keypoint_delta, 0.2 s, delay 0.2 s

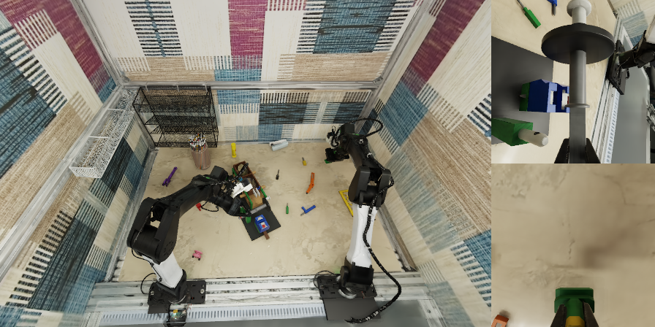R 433 825 689, -5 93 38, 99 0 15, 14. L 3 756 354, 81 54 -23, 31 -73 -61, 12. Camera 889, 0 78 63, 100 0 0

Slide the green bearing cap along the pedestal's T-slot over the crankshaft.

R500500500514500502486500498 L502519485497493488506479470
